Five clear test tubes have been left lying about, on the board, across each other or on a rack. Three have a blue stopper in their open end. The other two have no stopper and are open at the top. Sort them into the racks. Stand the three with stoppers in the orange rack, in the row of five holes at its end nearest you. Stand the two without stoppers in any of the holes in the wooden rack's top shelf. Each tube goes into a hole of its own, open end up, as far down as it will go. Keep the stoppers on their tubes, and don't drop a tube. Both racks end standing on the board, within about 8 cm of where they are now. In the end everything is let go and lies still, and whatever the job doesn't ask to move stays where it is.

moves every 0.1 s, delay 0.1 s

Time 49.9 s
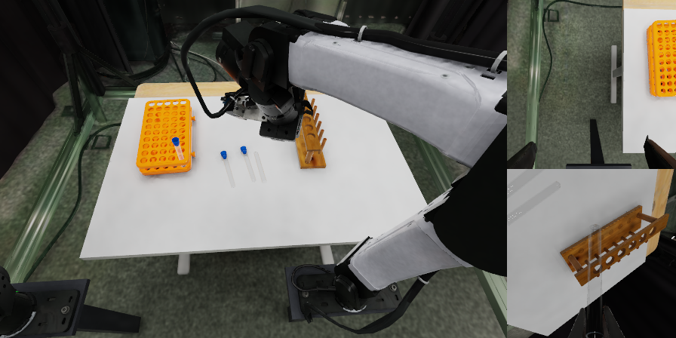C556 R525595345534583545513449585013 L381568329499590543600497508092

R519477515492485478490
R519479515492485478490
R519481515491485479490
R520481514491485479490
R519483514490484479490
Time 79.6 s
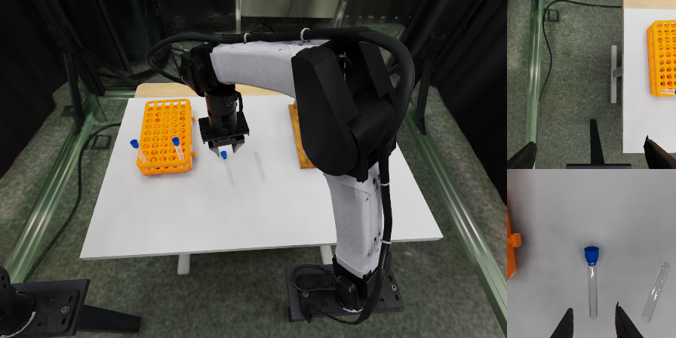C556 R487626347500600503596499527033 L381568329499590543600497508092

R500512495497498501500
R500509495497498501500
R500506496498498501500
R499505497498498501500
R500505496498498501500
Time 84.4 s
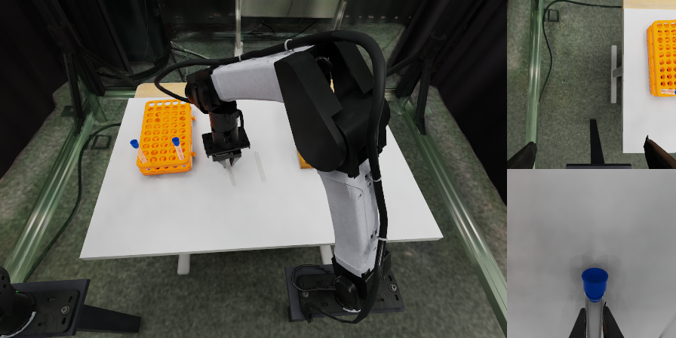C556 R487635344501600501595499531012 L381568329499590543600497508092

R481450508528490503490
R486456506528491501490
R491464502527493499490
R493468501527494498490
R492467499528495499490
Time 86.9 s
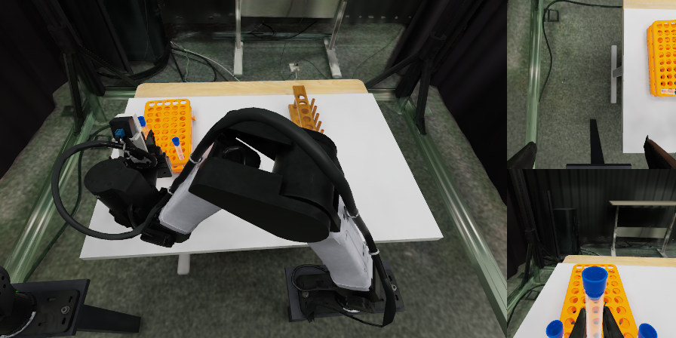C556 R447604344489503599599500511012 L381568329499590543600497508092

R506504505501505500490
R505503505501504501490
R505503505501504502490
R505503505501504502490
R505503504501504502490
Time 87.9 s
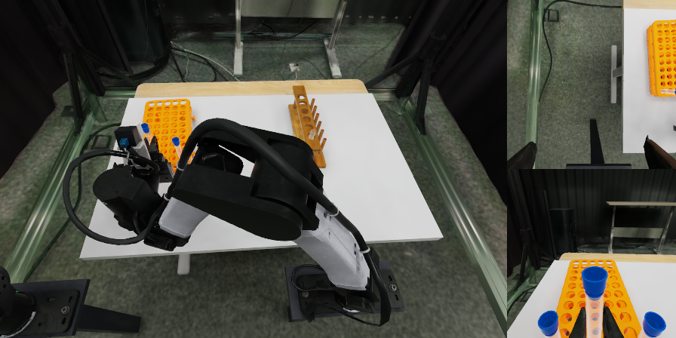C556 R447609344490503599600499510012 L381568329499590543600497508092

R505496504500503502490
R504496503500503501490
R503496502
R501496501
R500496500
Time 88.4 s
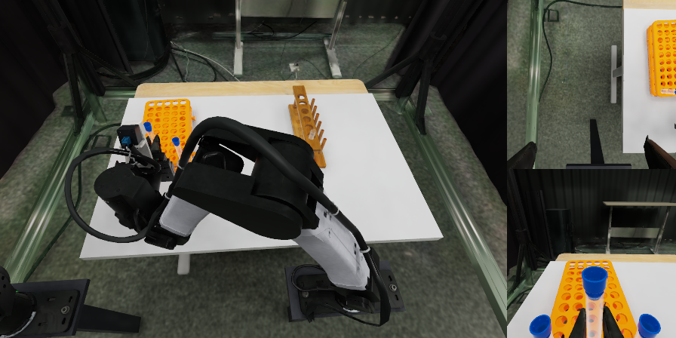C556 R448609345493503600600498507012 L381568329499590543600497508092

R499495500
R499496500
R499496500
R500496500
R500497500
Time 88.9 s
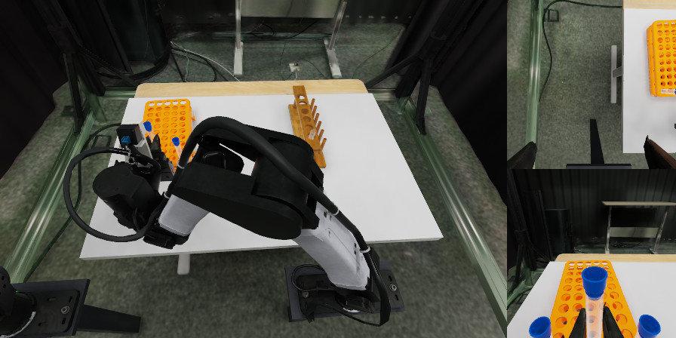C556 R448609345493503600600499507012 L381568329499590543600497508092

R500497500
R500497500
R500497500
R500497500
R500497500
R500498500
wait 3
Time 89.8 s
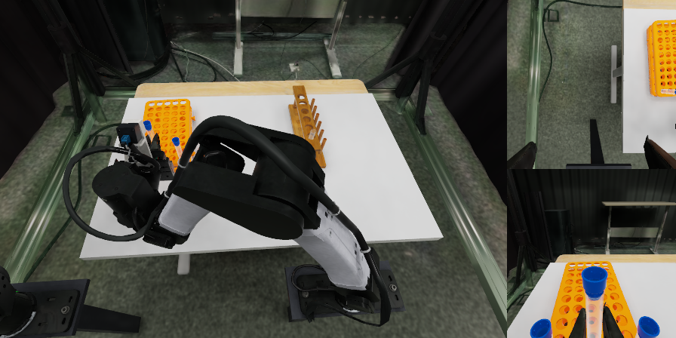C556 R448608345493503600600500507012 L381568329499590543600497508092

R500501500
R501502500
R501504500
R501505500
R501508500
R501511499
R501513499
R501517499
R501521499
R501523499499500497490
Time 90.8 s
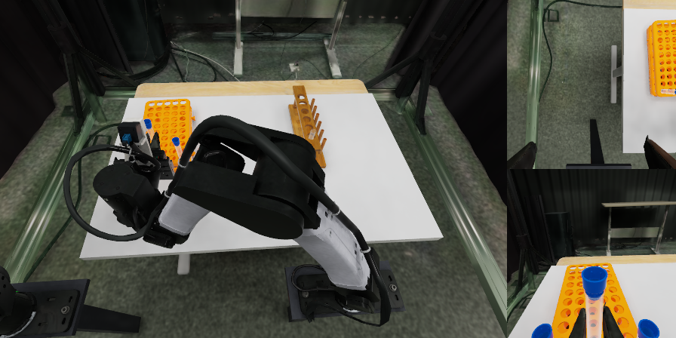C556 R448607345493501600600503507012 L381568329499590543600497508092

R500527499499500496490
R501529499499500496490
R501527499499500495490
R501526499499500495490
R501526499499500495490
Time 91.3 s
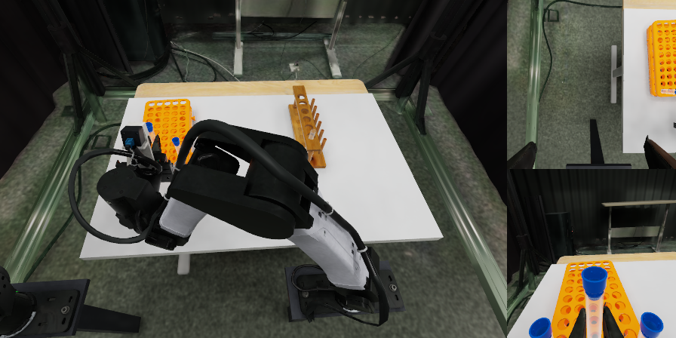C556 R448610345493501600600504507012 L381568329499590543600497508092

R501526499499500495490
R501527499499500495490
R501527499499500495490
R501526499499500495490
R501526499499500495490
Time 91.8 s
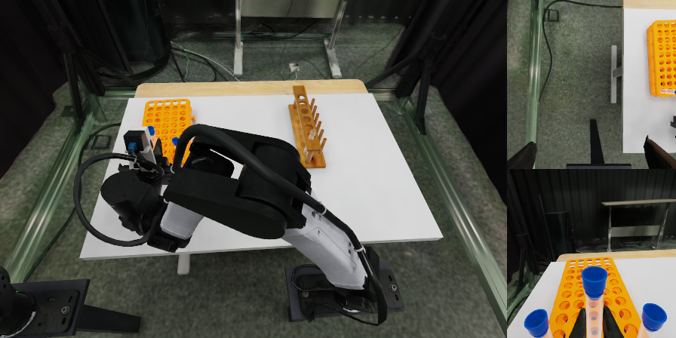C556 R448613345493501600600504506012 L381568329499590543600497508092

R501526499499499495490
R501525499499499495490
R501525499499500495490
R501527499499500495490
R501526499499500495490
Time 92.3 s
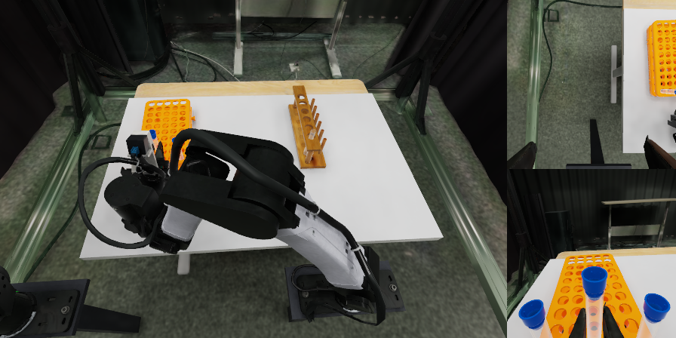C556 R448616345493501600600504506012 L381568329499590543600497508092

R500522499499499495490
R500518499499499496490
R500517499499500496490
R500517499499500496490
R500517499499499496490
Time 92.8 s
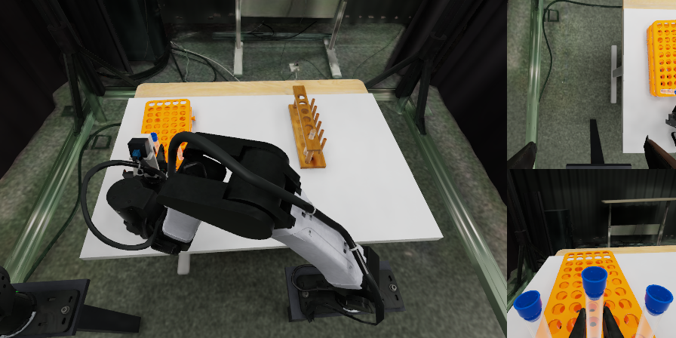C556 R448618345494501600600503506012 L381568329499590543600497508092

R500514499499499496490
R500508499
R500504500
R500503500
R500502500
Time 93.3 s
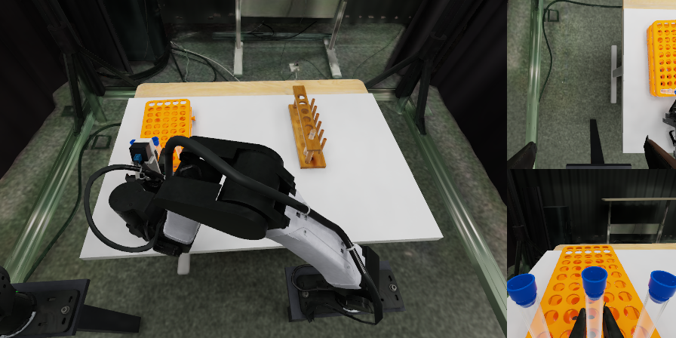C556 R449621345494502600600500506012 L381568329499590543600497508092

hold
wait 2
R501501500500500500518
R501501500500500500518
R501501500500500500514
hold
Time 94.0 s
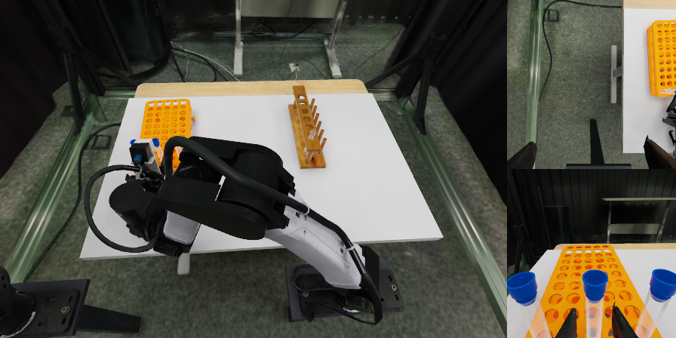C556 R449621345493502600600500507029 L381568329499590543600497508092

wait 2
R501492487
R500484474
R506479471
R509471471
R522472478499499502500
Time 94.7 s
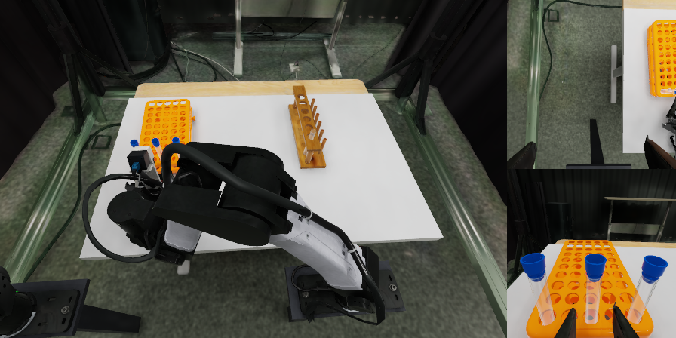C556 R450620339491503600600497509029 L381568329499590543600497508092

R532478483497498499500
R537482487495497499505
R535483490493496501505
R533485491491495503500
R532485492490494505500
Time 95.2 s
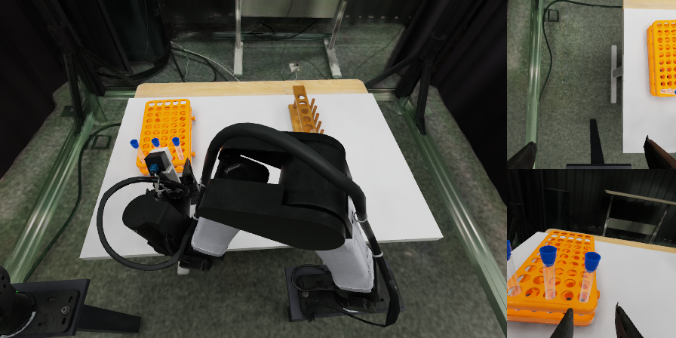C556 R465618334489514598597482513033 L381568329499590543600497508092

R532487493488495507500
R533489495487496506500
R533490495486497507500
R533492495485498508500
R533495495483499508500
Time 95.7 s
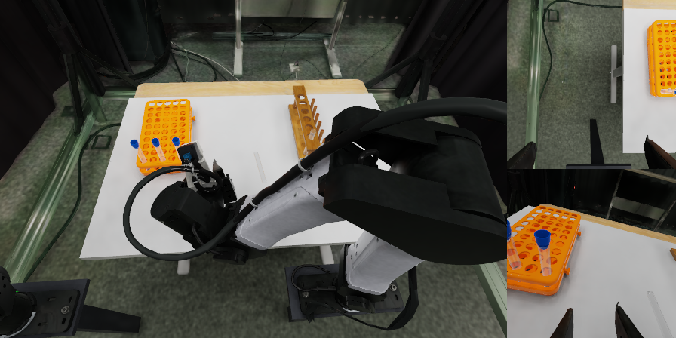C556 R482617332486533593595480522033 L381568329499590543600497508092

R532497496483499508500
R532499497482500509500
R532501496481501508500
R531505496480501508500
R530506496479502508500
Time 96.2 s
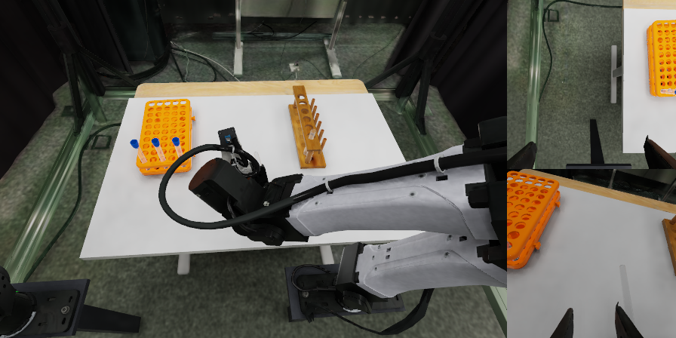C556 R498618331487555582596487524033 L381568329499590543600497508092

R531509497479502508500
R527508497480502508500
R515505496486500507500
R510506496492498505500
R509505498496498504500
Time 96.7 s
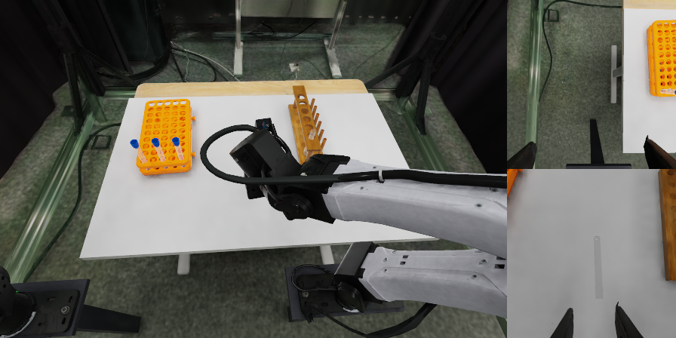C556 R509622331488573568598498520033 L381568329499590543600497508092

R513507499497499502500
R508503499
R503503501
R500503502
R501505502
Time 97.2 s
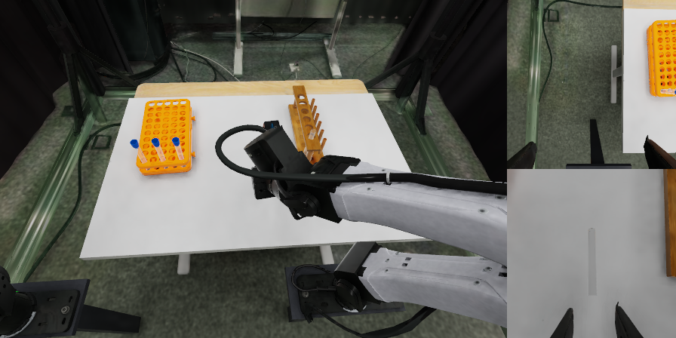C556 R512624332485574565598501521033 L381568329499590543600497508092

R502508501
R502508502
R502508502
R502506501
R503503500
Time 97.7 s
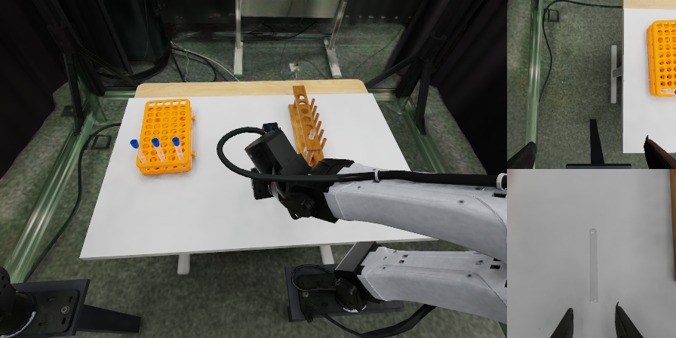C556 R512628333485575565598501521033 L381568329499590543600497508092

R503500499
R502499499
R502499500
R502499500
R502498500
R501498500
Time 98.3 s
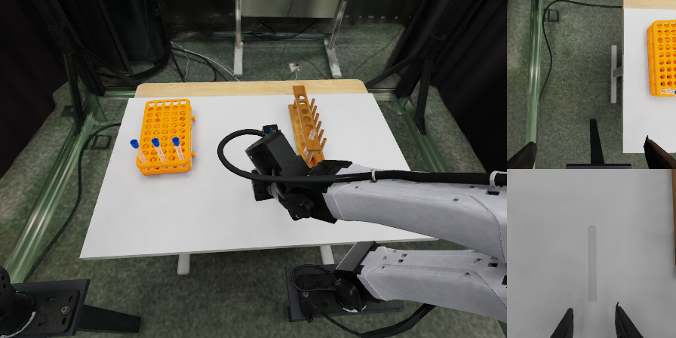C556 R512629333486575565598500522033 L381568329499590543600497508092

R501497501
R501498501
hold
hold
hold
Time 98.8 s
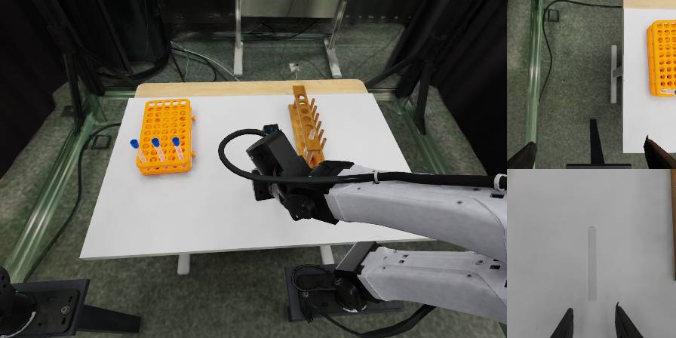C556 R512628333485574565598501521033 L381568329499590543600497508092

R499506505501499500500
R497511509
R499514505
R500517501497498497500
R498516502
R497516502
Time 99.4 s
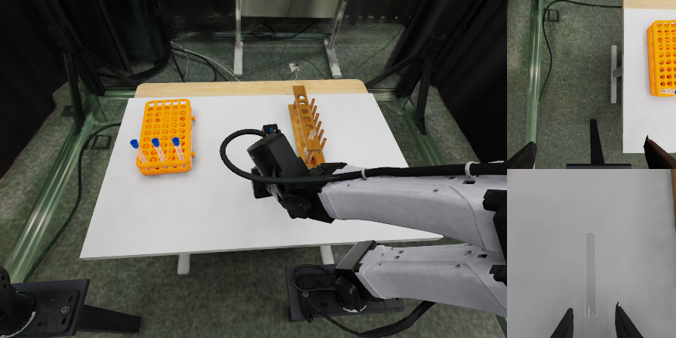C556 R512631337485572568598500521033 L381568329499590543600497508092

R498515499497499499500
R498513499
R498512500
R498513500
R499511499
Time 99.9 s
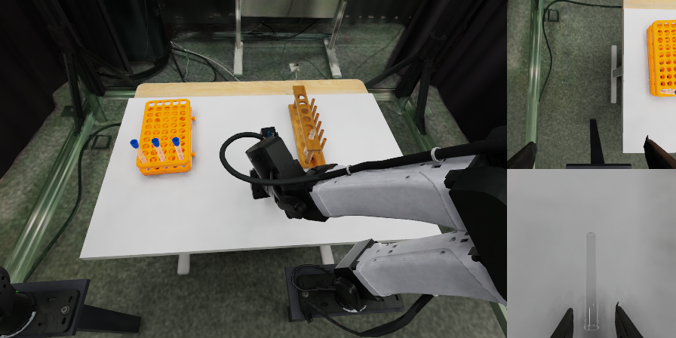C556 R511635338486572568598500521033 L381568329499590543600497508092

R499510499497498499500
R498509499
R498508498
R498507497
R498505498498499500486
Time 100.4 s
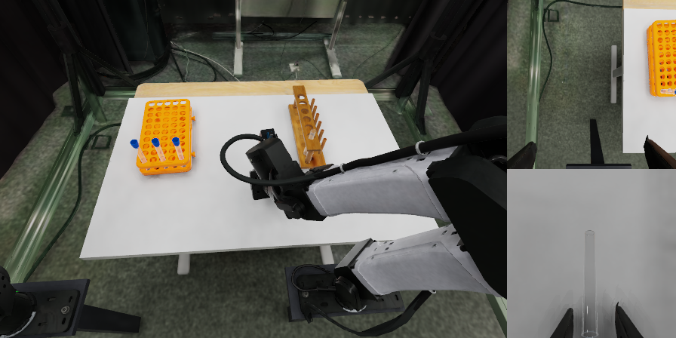C556 R511636338486573567598499521033 L381568329499590543600497508092

R498505498498499500486
R498505498498499500493
R498505498
R498504498
R498502499
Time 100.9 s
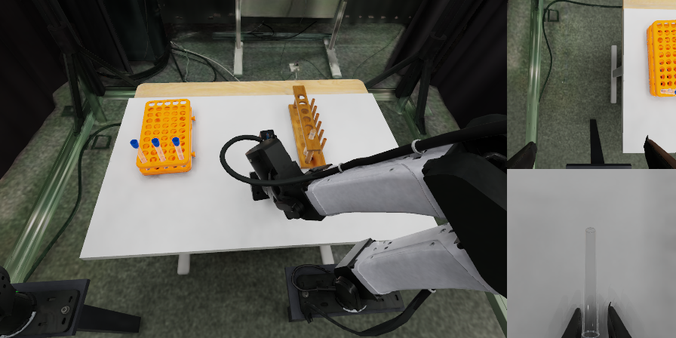C556 R511637338486573566598499522021 L381568329499590543600497508092

R498501499499499501480
R499500499500500501480
R499500500500500501489
R500500500500500500489
R500500500500500500489
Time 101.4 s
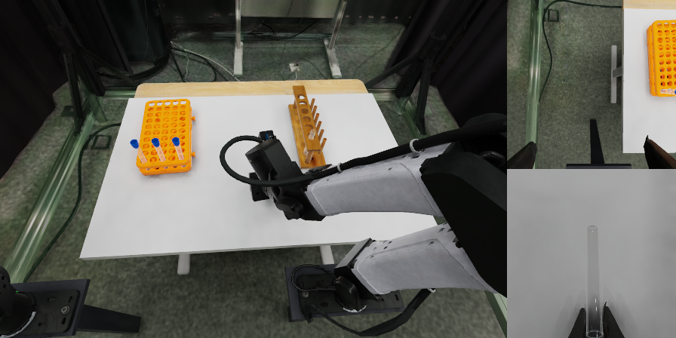C556 R511637338485574566597500522013 L381568329499590543600497508092

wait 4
R501491500
R501481499
R501472503499498497490
R499466510500495496490
R498460519501490492490
R499458522500486488490
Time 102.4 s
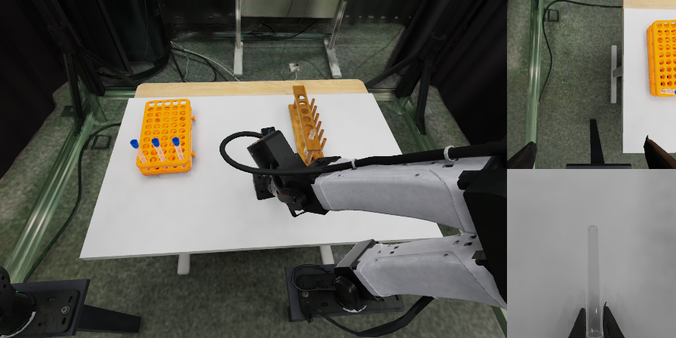C556 R514632337490579560597493525013 L381568329499590543600497508092

R500460523499483485490
R501461523498481484490
R503465521497480483490
R503467520496480482490
R503467520496480482490
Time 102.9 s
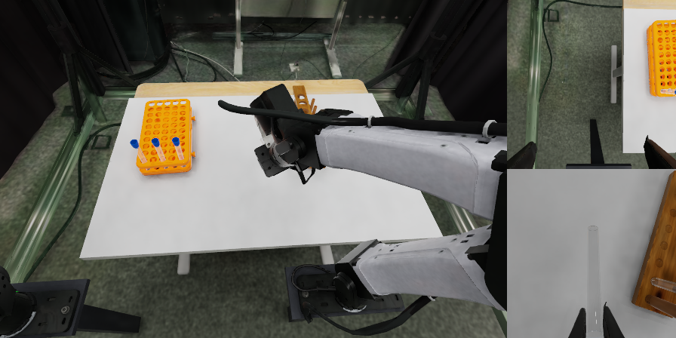C556 R518620343498586552586475545013 L381568329499590543600497508092

R504467521496480482490
R506467521496480482490
R508466521496480481490
R509466521496480481490
R510466521497481480490
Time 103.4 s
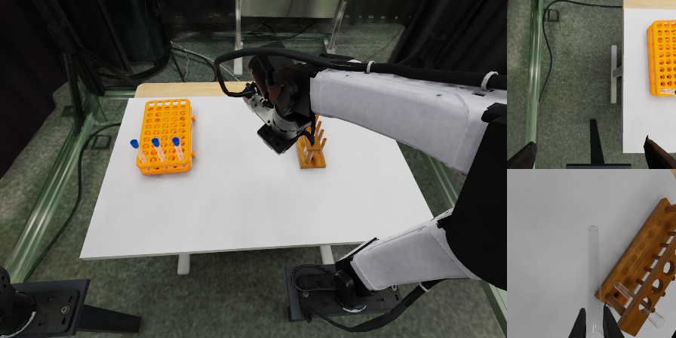C556 R521610349508591542565463567013 L381568329499590543600497508092

R511467521496481480490
R512468520496481480490
R513469521496482480490
R513469520496482479490
R514470520495482479490
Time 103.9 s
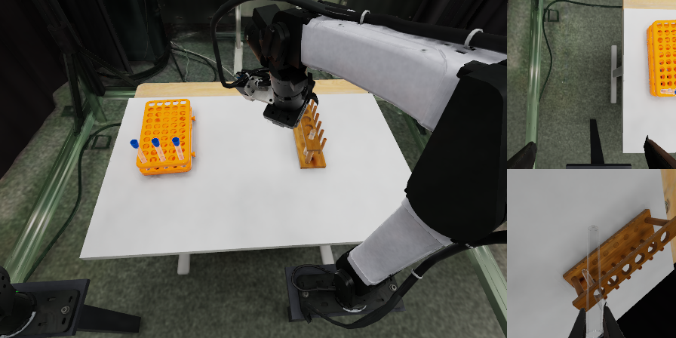C556 R525600355522591536537459583013 L381568329499590543600497508092

R514472519495482479490
R515474519495482479490
R515475518494481479490
R515477517493482479490
R515478517493482479490
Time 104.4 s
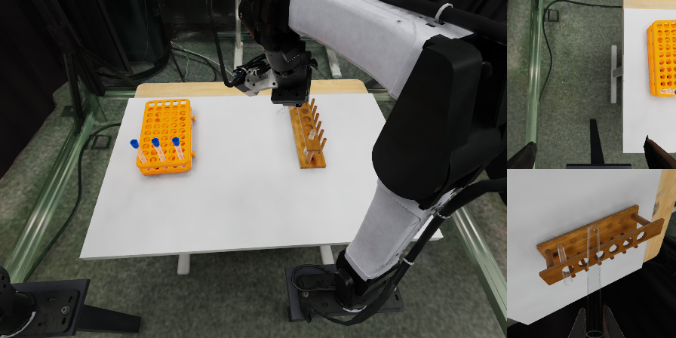C556 R530593360536587532507463593013 L381568329499590543600497508092

R515481517493482479490
R516482516493482478490
R516484515492482478490
R516485515492482478490
R516486515492482478490
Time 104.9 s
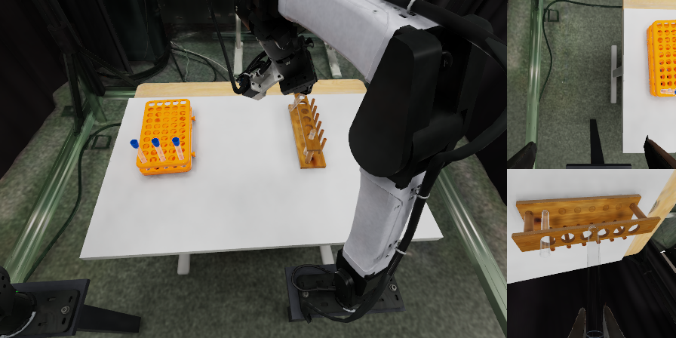C556 R534589366550581532479475595013 L381568329499590543600497508092

R516487514491482477490
R516492513490482477490
R516497513490482477490
R513502510493487482490
R510507505494492487490
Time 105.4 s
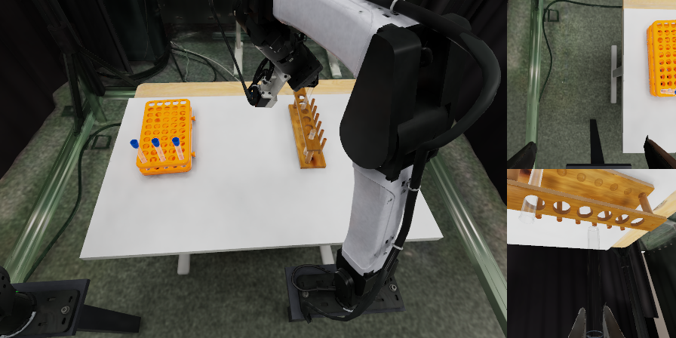C556 R537589371560571536455493589013 L381568329499590543600497508092

R507508501496496492490
R506508501498498494490
R505508501499499495490
R505507500499499496490
R505506500500500497490
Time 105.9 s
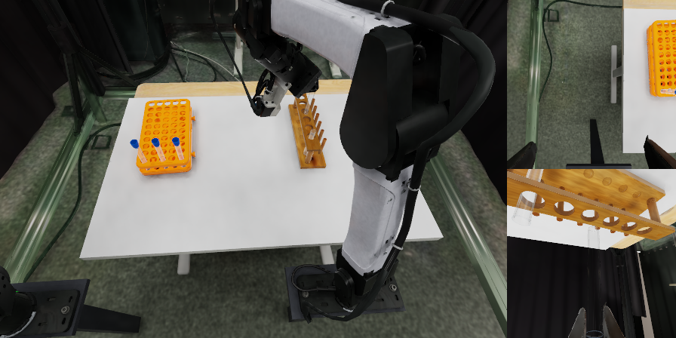C556 R538594371562570536452497588013 L381568329499590543600497508092

R505504500500500497490
R505500500500500497490
R505497500
R505497500
R504497500
R504497500
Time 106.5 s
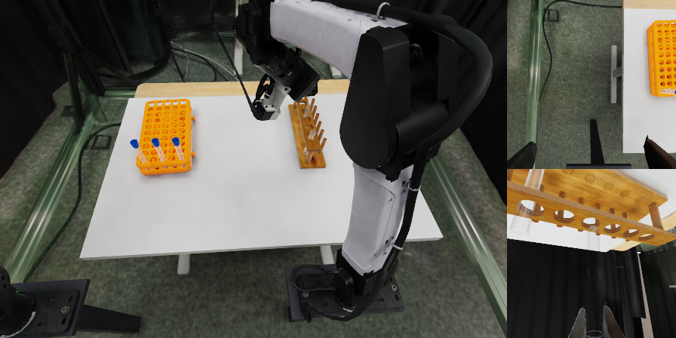C556 R538595371562569536452498588013 L381568329499590543600497508092

R504497500
R503498500
R502498500
hold
hold
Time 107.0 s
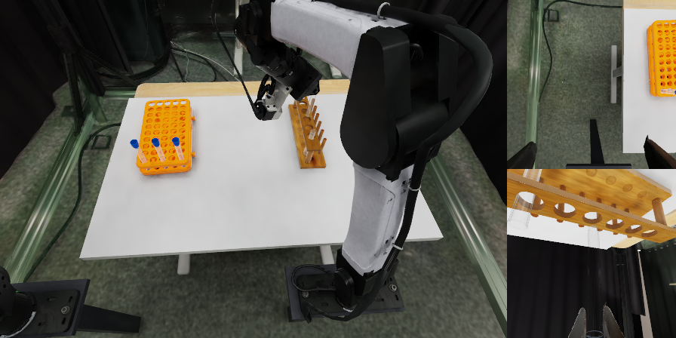C556 R539595371564568536452499588013 L381568329499590543600497508092

hold
R498500499
R497502498
R497503499
R497505499
R497507499
R497509499
R496508499
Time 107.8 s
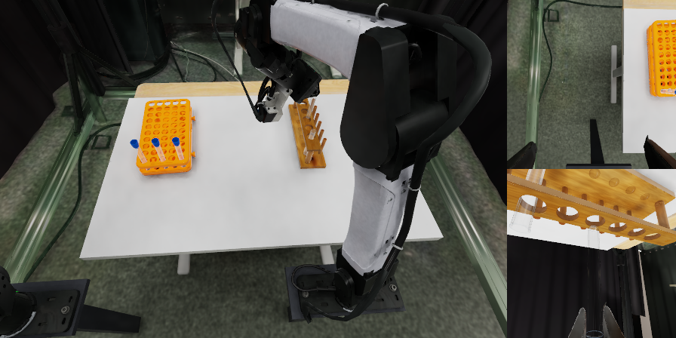C556 R539597371564568535452500588013 L381568329499590543600497508092

R496508500
R496508500
R497508500
R497508500
R496508500
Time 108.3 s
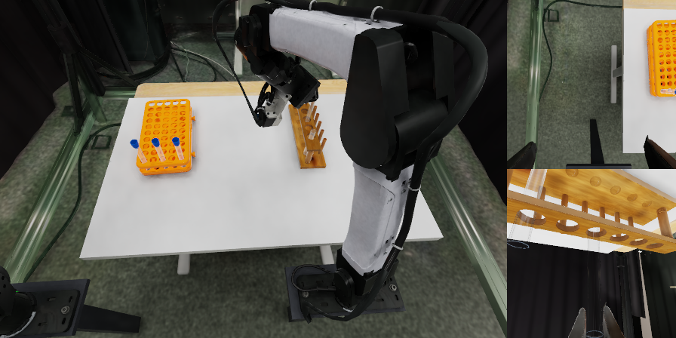C556 R540600371564568535452500588013 L381568329499590543600497508092

R496508500
R497509500
R497510500
R497509500
R496509500
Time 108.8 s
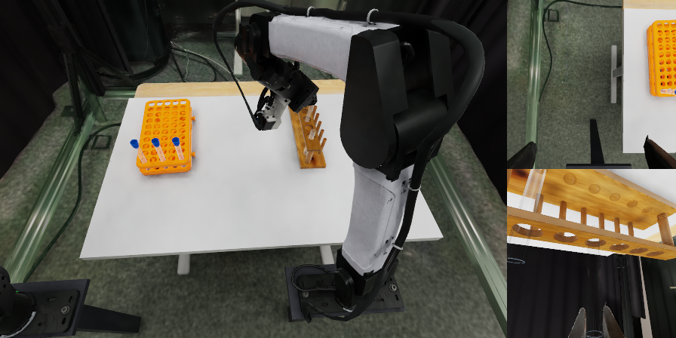C556 R540603371564568536452500588013 L381568329499590543600497508092

R496509500
R496510500
R497511500
R497511500
R496511500
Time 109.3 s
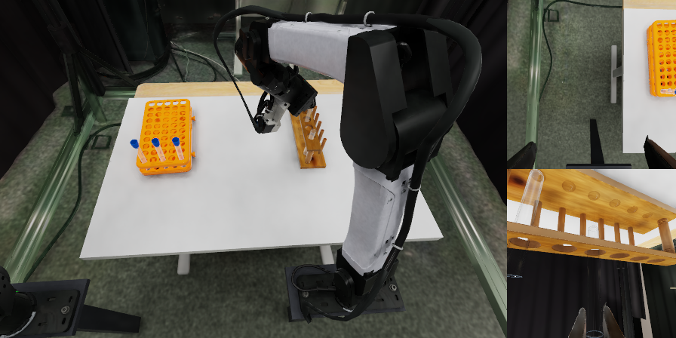C556 R539605371564568536452499588013 L381568329499590543600497508092

R496511500
R496513500
R497513500
R497513500
R496514500
